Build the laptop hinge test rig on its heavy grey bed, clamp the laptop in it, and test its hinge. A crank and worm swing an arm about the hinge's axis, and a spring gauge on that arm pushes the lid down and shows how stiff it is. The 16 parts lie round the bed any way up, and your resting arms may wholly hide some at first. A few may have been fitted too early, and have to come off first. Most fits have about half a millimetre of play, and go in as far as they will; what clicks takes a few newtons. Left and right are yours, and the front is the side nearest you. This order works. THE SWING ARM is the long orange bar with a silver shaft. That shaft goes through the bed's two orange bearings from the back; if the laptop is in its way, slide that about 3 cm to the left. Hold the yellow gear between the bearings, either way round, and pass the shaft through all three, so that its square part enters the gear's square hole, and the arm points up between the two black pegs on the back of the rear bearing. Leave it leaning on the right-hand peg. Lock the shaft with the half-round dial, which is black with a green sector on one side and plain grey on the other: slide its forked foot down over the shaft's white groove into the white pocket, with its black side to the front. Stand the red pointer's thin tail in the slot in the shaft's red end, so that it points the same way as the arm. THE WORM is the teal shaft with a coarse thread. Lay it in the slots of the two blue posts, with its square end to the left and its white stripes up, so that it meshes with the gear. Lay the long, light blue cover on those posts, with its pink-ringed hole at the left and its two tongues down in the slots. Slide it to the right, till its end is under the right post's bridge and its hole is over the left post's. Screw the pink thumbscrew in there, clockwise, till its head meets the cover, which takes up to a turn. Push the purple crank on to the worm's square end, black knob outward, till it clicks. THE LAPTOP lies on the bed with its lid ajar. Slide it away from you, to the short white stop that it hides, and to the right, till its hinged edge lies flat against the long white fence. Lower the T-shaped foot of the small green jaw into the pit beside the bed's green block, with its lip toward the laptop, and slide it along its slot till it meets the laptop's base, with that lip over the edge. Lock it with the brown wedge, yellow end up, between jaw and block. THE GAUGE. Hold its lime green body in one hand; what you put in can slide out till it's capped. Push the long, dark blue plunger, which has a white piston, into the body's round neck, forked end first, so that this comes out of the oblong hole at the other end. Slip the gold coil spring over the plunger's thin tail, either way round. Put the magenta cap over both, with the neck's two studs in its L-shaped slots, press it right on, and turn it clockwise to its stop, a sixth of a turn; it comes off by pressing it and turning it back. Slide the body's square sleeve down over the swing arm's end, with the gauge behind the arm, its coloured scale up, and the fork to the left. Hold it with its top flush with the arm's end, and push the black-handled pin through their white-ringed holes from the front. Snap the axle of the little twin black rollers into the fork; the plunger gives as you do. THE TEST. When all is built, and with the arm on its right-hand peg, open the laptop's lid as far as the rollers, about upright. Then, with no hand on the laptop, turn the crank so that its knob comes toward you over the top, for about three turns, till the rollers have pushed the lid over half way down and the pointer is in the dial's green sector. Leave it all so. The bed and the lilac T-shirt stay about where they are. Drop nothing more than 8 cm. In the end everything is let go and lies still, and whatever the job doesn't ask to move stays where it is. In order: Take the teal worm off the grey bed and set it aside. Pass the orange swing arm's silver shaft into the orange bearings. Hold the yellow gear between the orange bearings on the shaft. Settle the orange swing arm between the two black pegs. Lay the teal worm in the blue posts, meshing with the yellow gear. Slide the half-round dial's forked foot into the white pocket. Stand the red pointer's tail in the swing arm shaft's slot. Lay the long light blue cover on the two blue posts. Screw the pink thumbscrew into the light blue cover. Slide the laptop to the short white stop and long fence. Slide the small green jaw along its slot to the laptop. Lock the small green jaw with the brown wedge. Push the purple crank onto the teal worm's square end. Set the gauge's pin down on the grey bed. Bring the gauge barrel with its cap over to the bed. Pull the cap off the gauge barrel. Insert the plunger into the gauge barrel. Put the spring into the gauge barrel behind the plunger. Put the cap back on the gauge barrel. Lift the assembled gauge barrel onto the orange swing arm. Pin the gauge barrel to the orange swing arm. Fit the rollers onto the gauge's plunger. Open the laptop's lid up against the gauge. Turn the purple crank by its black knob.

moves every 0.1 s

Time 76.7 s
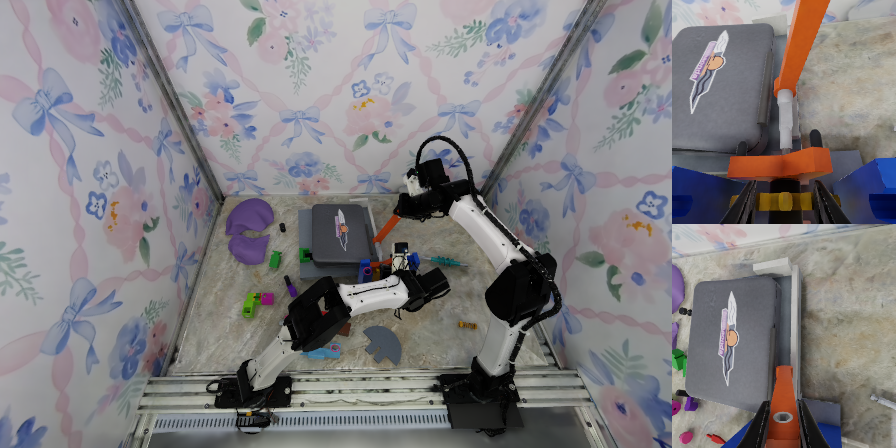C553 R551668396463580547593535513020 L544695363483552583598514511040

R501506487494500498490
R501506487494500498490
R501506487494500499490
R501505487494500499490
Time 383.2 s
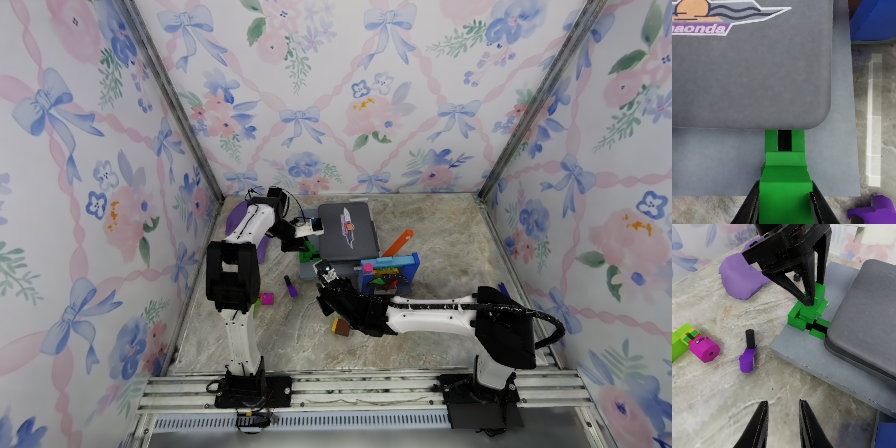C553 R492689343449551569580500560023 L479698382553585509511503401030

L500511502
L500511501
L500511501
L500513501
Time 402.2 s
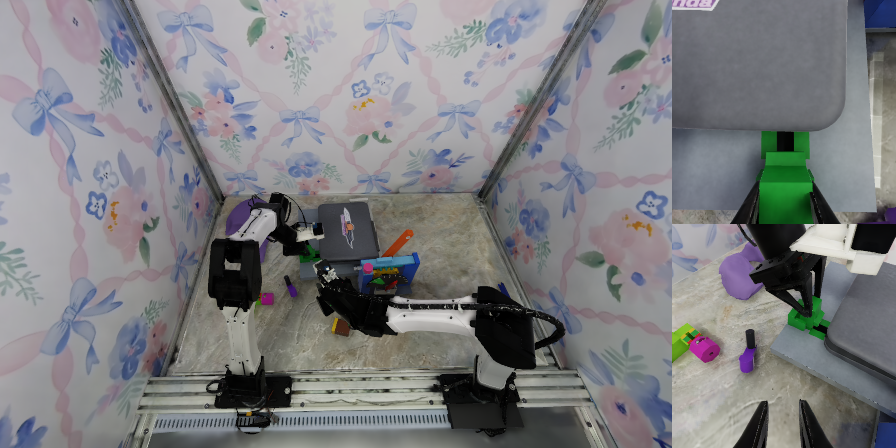C553 R491689343449551569580500560023 L479704382552585508512502401030

L501495499
L501495499
L501495499
L501495499
L501495499
L501495500
L501495500
L501495500
L501495500
L501495500
L501495500
L499497500
L497499501
L496500501
L495501501
L496502501
L497502500
L497502500
L497502500
L497502500
L497502500
L497502500
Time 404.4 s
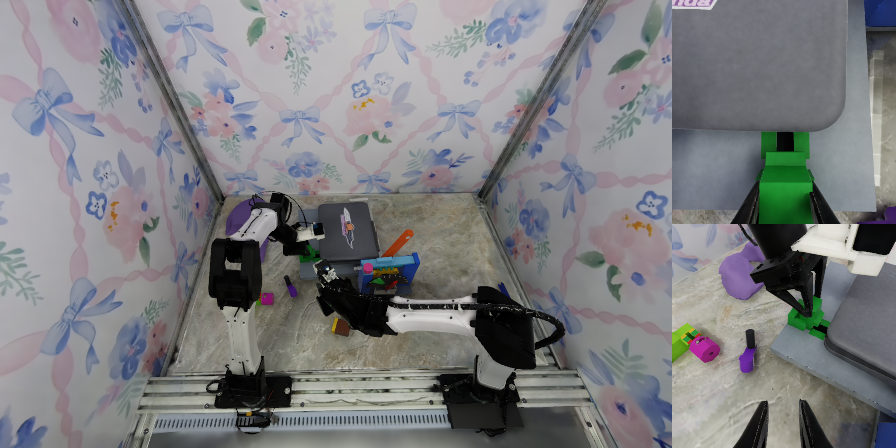C553 R491689343449551569580500560023 L479704382551585508511502401030

L498502500
L498502500
L498502500
L498502500
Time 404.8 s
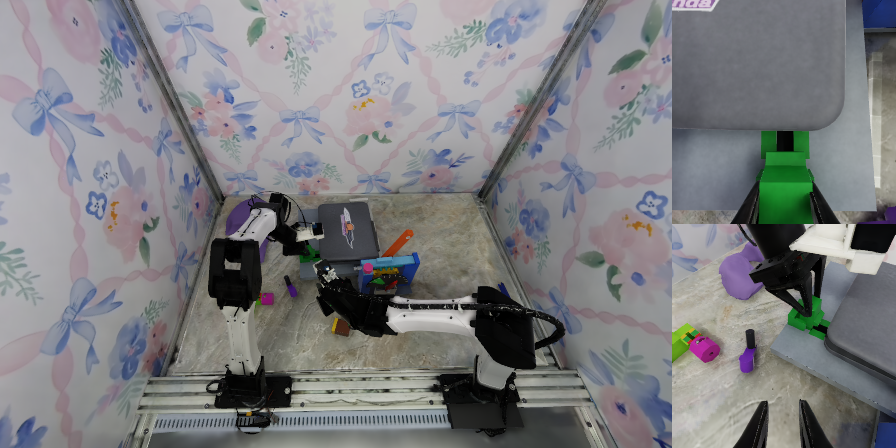C553 R491689343449551569580500560023 L479704382552585508511502401030

L498502500
L499505500
L499507500
L499510499
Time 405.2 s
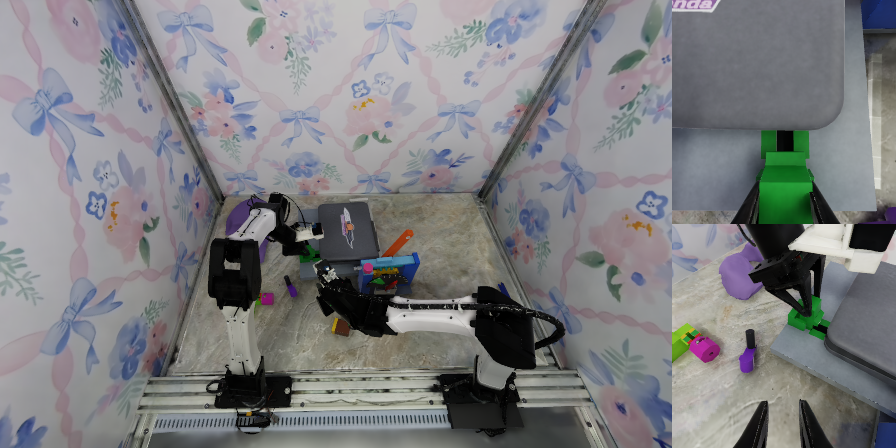C553 R491689343449551569580500560023 L479704382553584508511502401030

L499512499
L499512500
L500500500500500500490
hold
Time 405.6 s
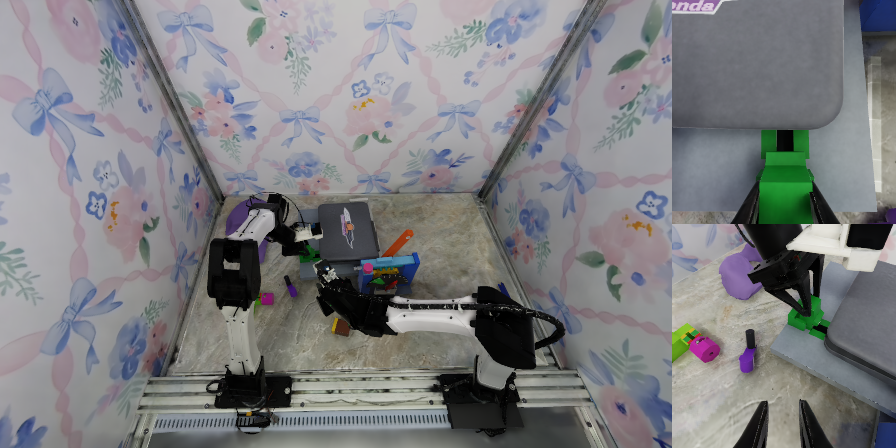C553 R491689343449551569580500560023 L479704382555583508511502401030

hold
hold
L499504498499500502490
L499508496497501505490
L497512495496501506490
L496516495496501506490
L496518495496500506490
L496518495496500506490
L496520495496500506490
L496521495496500506490
L496522494496500506490
L496523494495500506490
L496523493495500506490
L496523493495500506490
L496523493495500506490
L496523493495500506490
L496523493495500506490
L496523493495500506490
L496523493495500506490
L496523493495500506490
L496513502500500505490
L495504510504500504490
L500508503501501504490
L505512497498502503490
L503515490494502503490
L502517483491501504490
L494520484490500506490
L488522485490499508490
L485522492493498509490
L485521498496498510490
L489519502499499509490
L494517507502500507490
L499516504501501505490
L503516500499501503490
L503519493495502503490
L504521486492502503490
L497522490494500505490
L491523496496499506490
L491523496496499506490
L494523494495500506490
L494523494495500507490
L494523494495500507490
L494523494495500507490
L494523494495500507490
L494523494495500507490
L494523494495500507490
L494512507502500506490
L495500520509499505490
L503504509504501502490
L511508499499503500490
L509513487493502501490
L506517476487502502490
L495521476486500506490
L485525477486498510490
L480524488491497511490
L477523499497497513490
L485519508502498510490
L492514516506499508490
L501513510504501504490
L509512505502502501490
L509516492496502501490
L508520480489502501490
L499522488492500504490
L491523496496499507490
L491523496496499507490
L492523495496499507490
L494523494495500507490
L494523494495500507490
L494523494495500507490
L494523494495500507490
L494523494495500507490
L494523494495500507490
L497512497498500503490
L500500500500500500490
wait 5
L500499500
L500497500
L500496500
L500494501
L500494501
L500495501
L500495501
L500494501
L500495501
L500495501
L500495501
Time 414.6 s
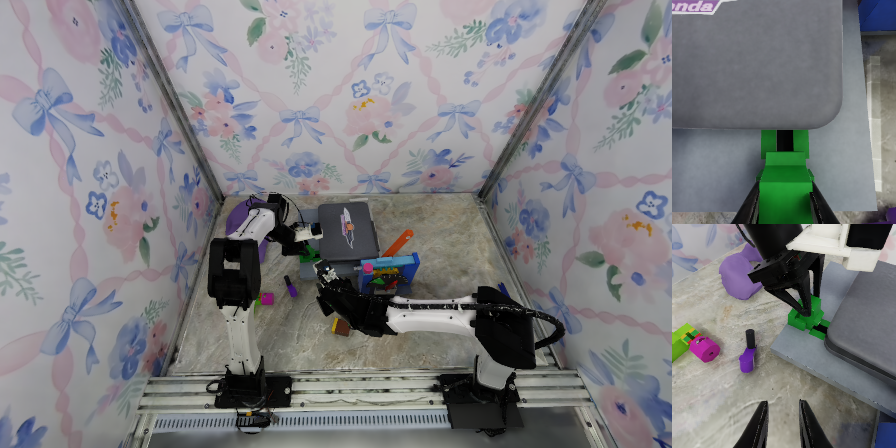C553 R491689343449551569580500560023 L479704382555583507510502401030

L500495501
L501498501500500501514
L503500500500500502511
L503502500499500502508
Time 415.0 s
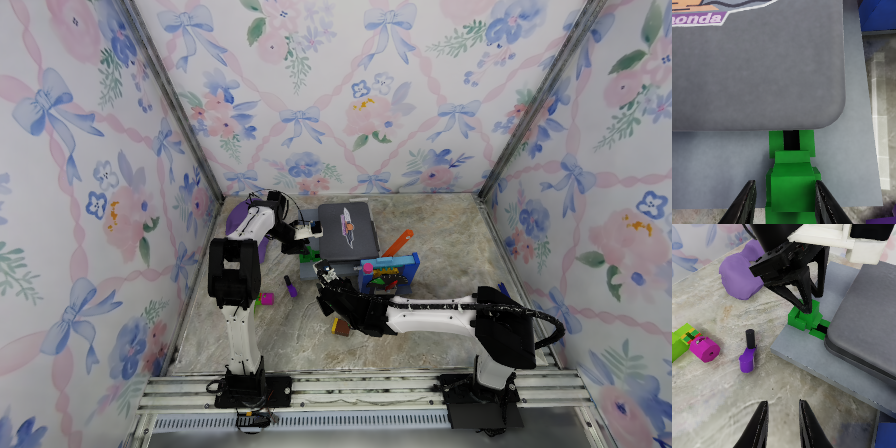C553 R491689343449551569580500560023 L478702384555583509507505400041

L503511495495498503500
L502514495494497504500
L502514496494496503500
L502515496494496503500
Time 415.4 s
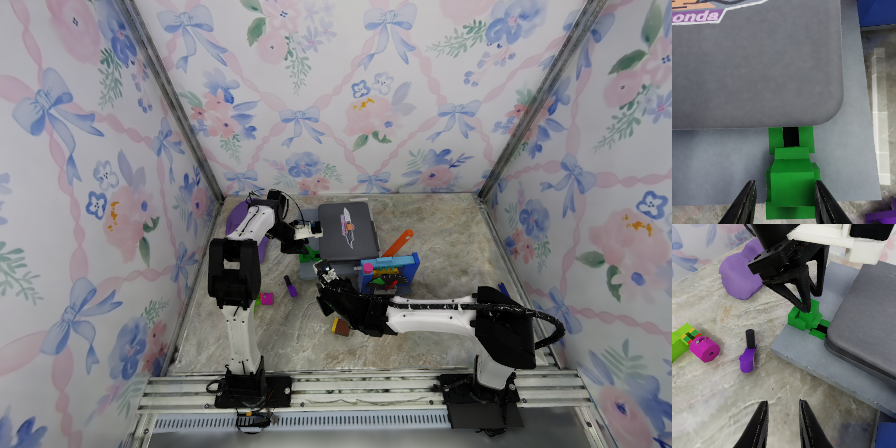C553 R491689343449551569580500560023 L478702384553584508506506400040

L502515496494496502500
L502515496494496502500
L503515496494496501500
L503515496494495501500
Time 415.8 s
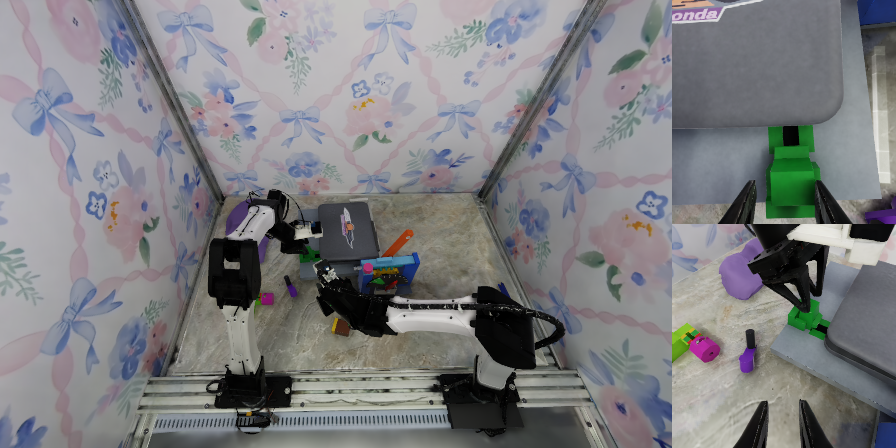C553 R491689343449551569580500560023 L478702384552585508506506400040

L503514496495496501500
L502513496495496501500
L501511496496497500500
L500507497497498500500
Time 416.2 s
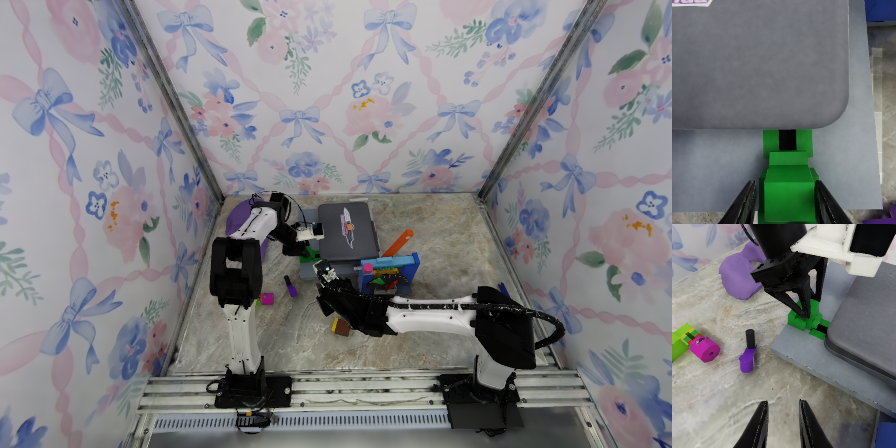C553 R491689343449551569580500560023 L478705383551586506509502400040

L500502498
hold
hold
hold
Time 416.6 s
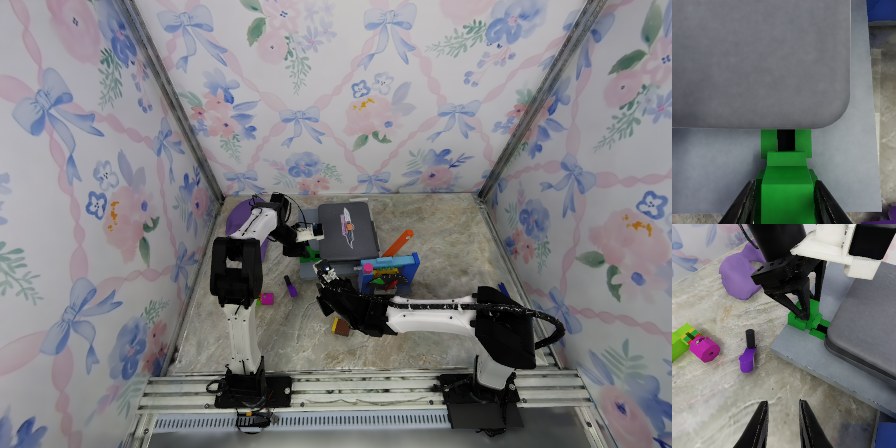C553 R491689343449551569580500560023 L478706383551586506510501401040

L500500499499498500476
L501501498498496500476
L501501499498496500487
L500501499499497500488
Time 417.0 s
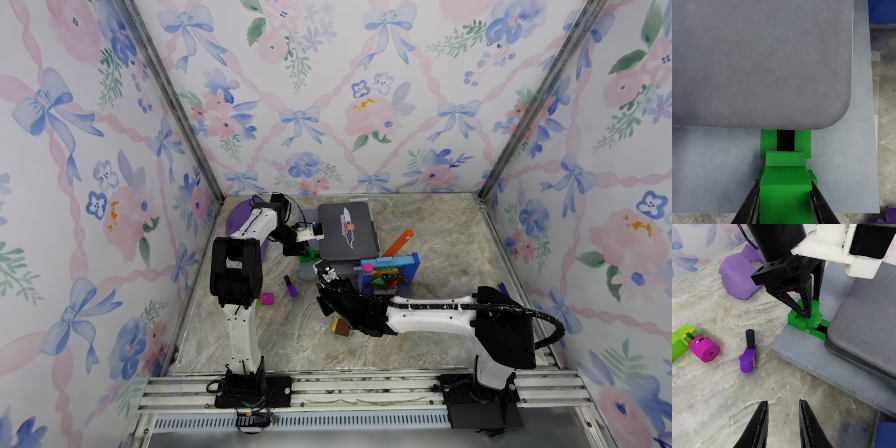C553 R491689343449551569580500560023 L478706383551586506512500401030

L500501499499498501488
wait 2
L497500500500499495490
L494499501501500489490
L494499500501500489490
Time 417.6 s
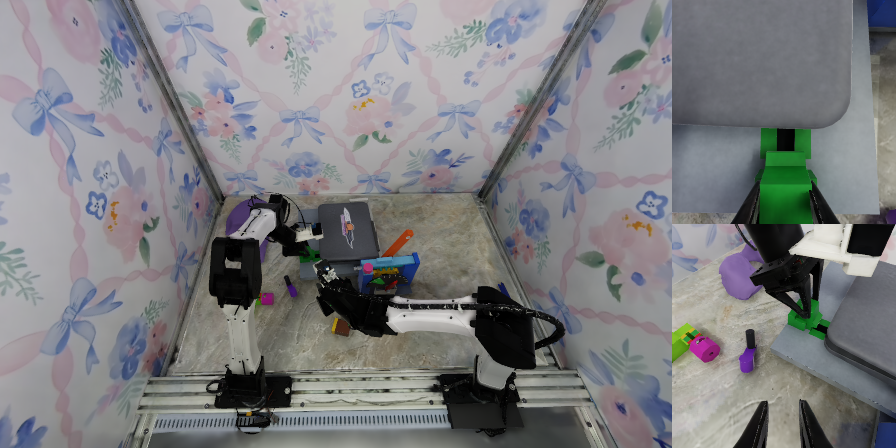C553 R491689343449551569580500560023 L478706383555583507513500401030

L498499500501501491490
L503498499501502494490
L508497499501503495490
L511496499501503494490
L512494499502503493490
L514494499502503493490
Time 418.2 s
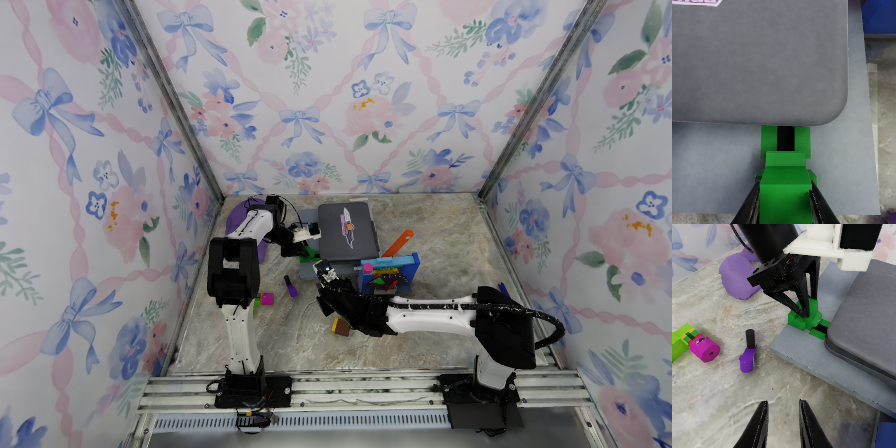C553 R491689343449551569580500560023 L478706383558581507513500401030

L516493499501503493490
L518493499501503494490
L519493499501503495490
L522493500501503496490
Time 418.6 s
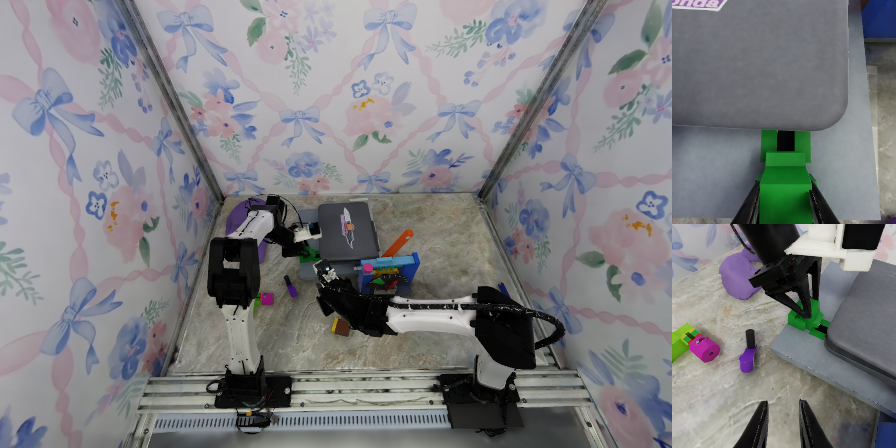C553 R491689343449551569580500560023 L479706383558581507514499401030

L524493500501504496490
L527493500501504497490
L525493501501504497490
L524493501501503496490
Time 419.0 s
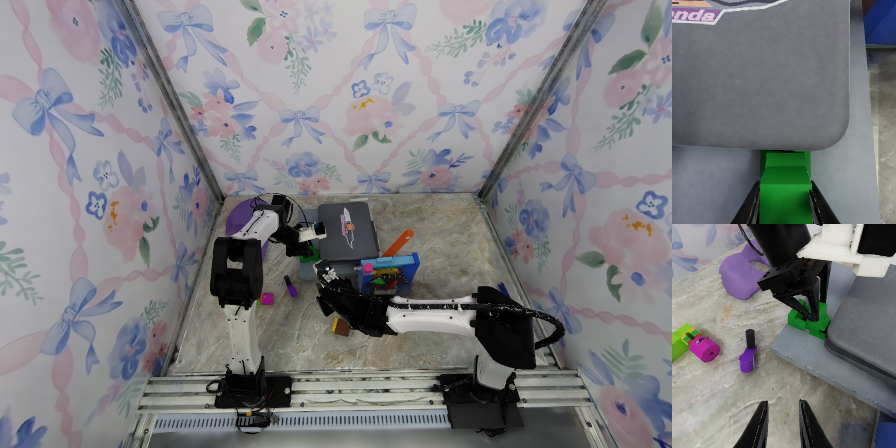C553 R491689343449551569580500560023 L482706383557582507513500401030

L527492501502504496490
L531491501502505495490
L535490500502505494490
L530490500501505493490
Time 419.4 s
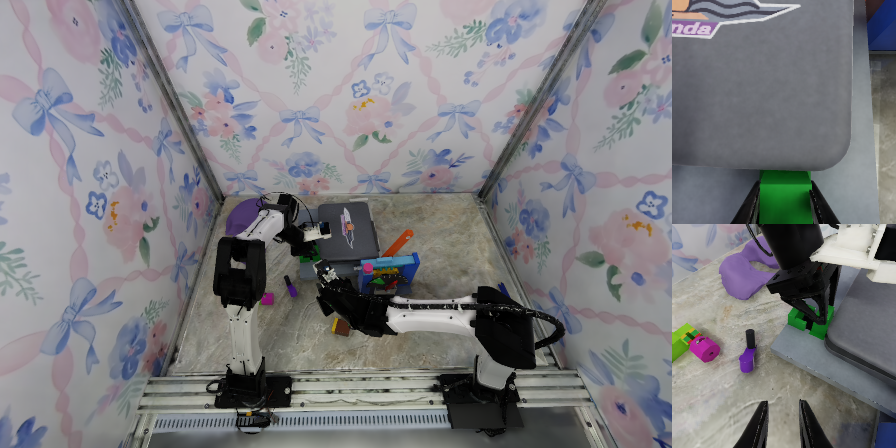C553 R491689343449551569580500560023 L485706383554584508513500401030

L525491500501505493490
L524490500501505492490
L524490500501506492490
L524490500501506491490
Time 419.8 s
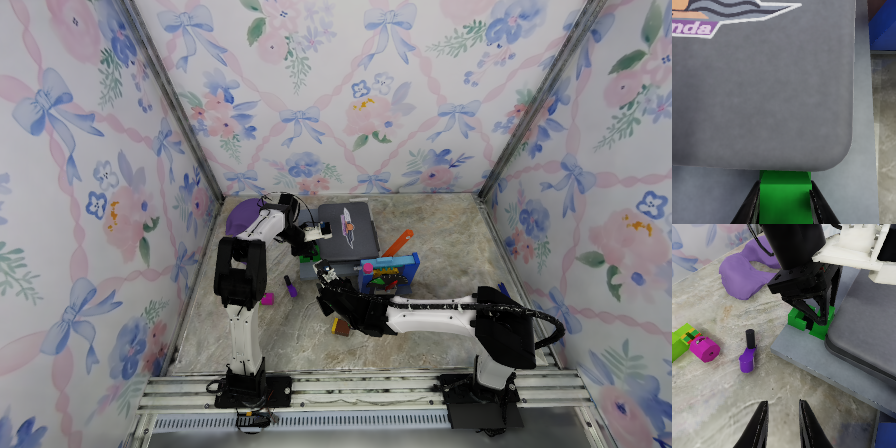C553 R491689343449551569580500560023 L485706383553584508514500401030

L524490500501506491490
L524490500501506491490
L524490500502506491490
L524488501502505489490
L524486501503504486490
L528484501504505485490
L533482500504506484490
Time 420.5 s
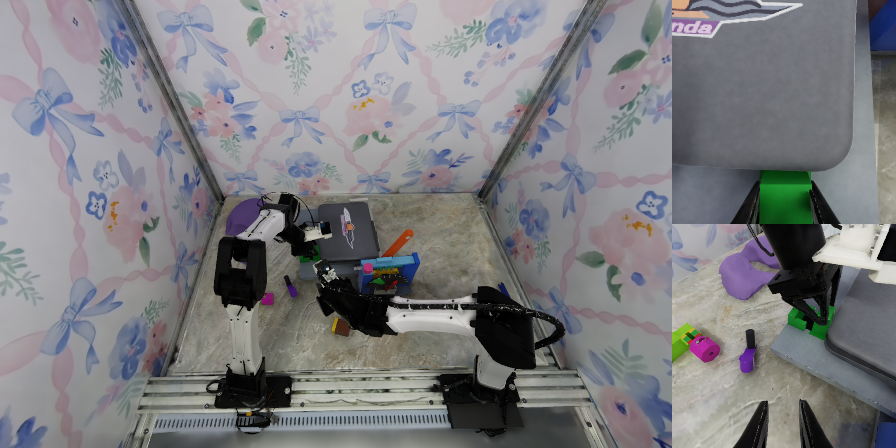C553 R491689343449551569580500560023 L485706383553584508514500401030

L535482500504507484490
L537482499504508483490
L537482499504508483490
L538483498503508483490
L538483499504508483490
L538483499504508483490
L538483498503508483490
L538483499504508483490
L538483499504508483490
L538483499504508483490
L538483498503508483490
L538483499504508483490
L525484498502506485490
L513487497501504487490
L511485499502504488490
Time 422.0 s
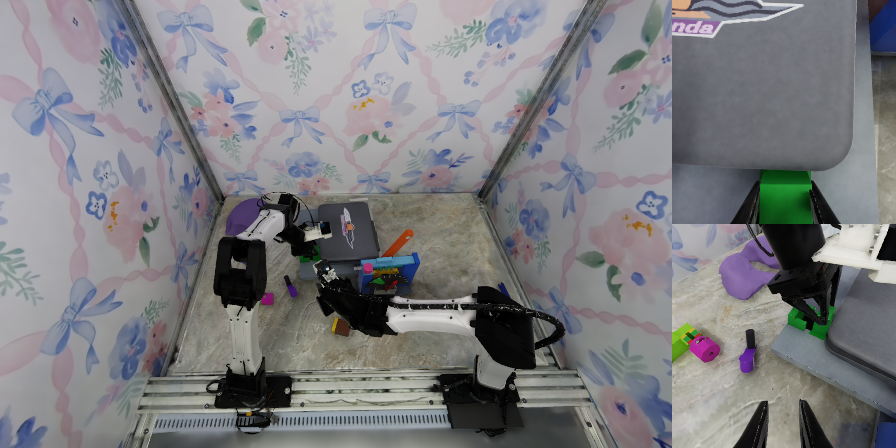C553 R491689343449551569580500560023 L485706383554584508515500401030

L510483500503503488490
L517480500503504488490
L523477499504506486490
L528474499504507484490
L533472499505508483490
L535472498504508482490
L536472498504508482490
L536472498504508482490
L536472498504508482490
L536472498504508482490
L536472498504508482490
L536472498504508482490
L536472498504508482490
L536472498504508482490
L536472498504508482490
L539471497505509481490
L543470497505509479490
L546469496505510478490
L549468496505511477490
L552467495505511477490
L555466495505512476490
L556465495506512475490
L557465495506512475490
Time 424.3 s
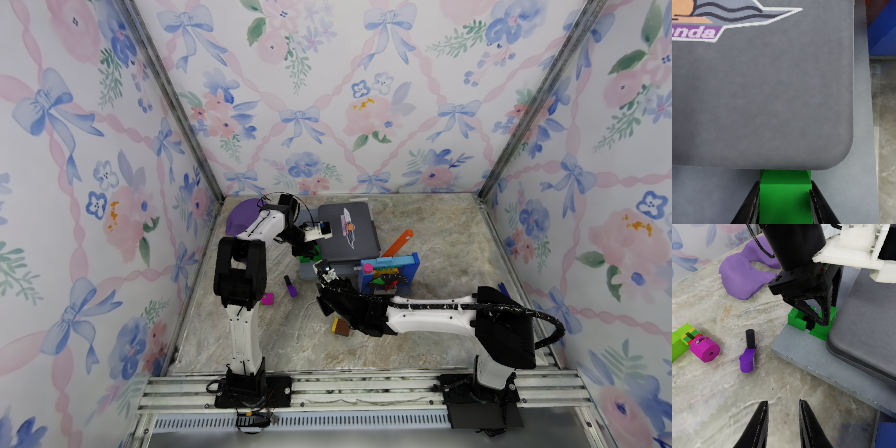C553 R491689343449551569580500560023 L486706383555583508514500401030

L555465494505512475490
L555465494505512475490
L554465494505512475490
L554465494505512475490
L554465494505512475490
L554465494505512475490
L554465494505512475490
L554465494505512475490
L544471496504510479490
L534476497504508483490
L534477497504508483490
L527481498503506486490
L521485499502505489490
L517488499502504491490
L517488499502504491490
L514490499502503493490
L511492499501503494490
L508494500501502495490
L506495500501502496490
L503497500501501497490
L501498500500501499490
L500499500
L500499500
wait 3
L500499501501500499514
L500499501501500499512
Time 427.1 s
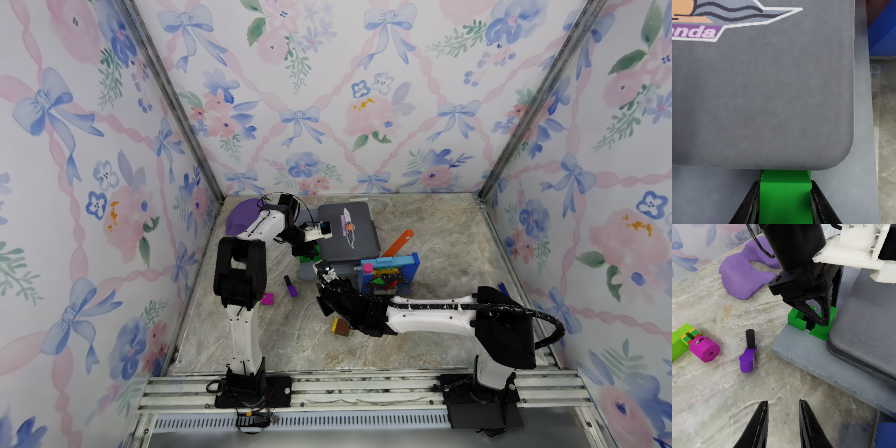C553 R491689343449551569580500560023 L486706383555583508514500401036

L500499501501500499509
L500498501
L501498501
L501498500
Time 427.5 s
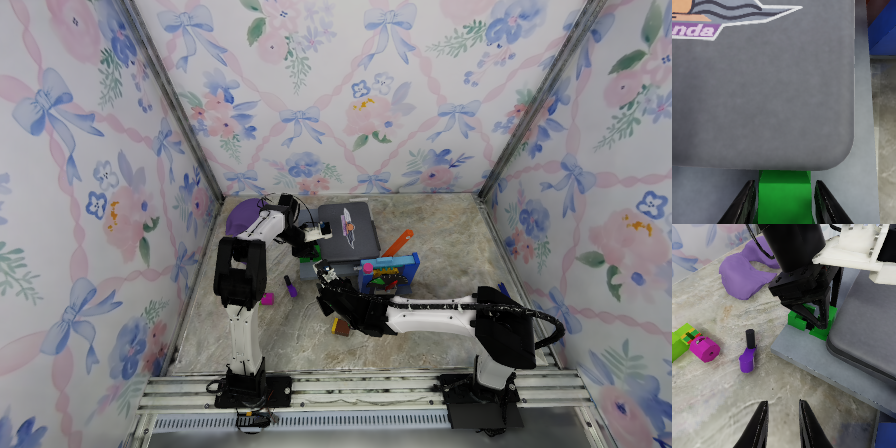C553 R491689343449551569580500560023 L486706383555583508514500401041

L501498500
L501498500
L501497500
L501497500
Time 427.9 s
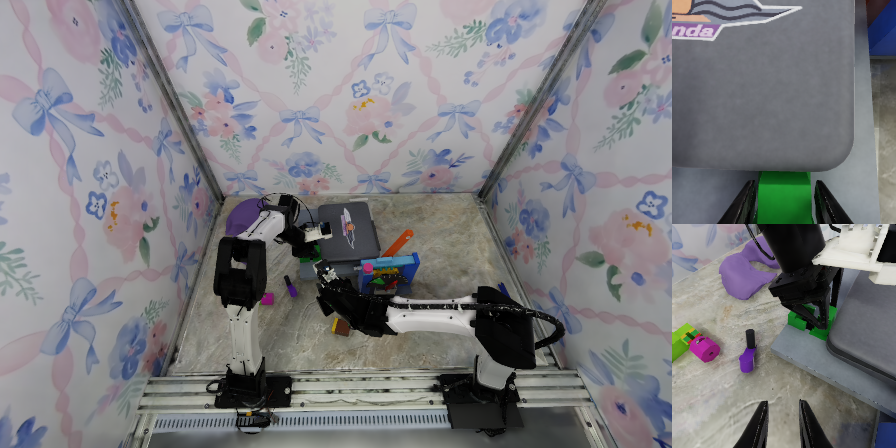C553 R491689343449551569580500560023 L486706383556583508514500401041

L501498500
L501498500
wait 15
R506507495498496494535 L498497500
R511514490495492487535 L497496499
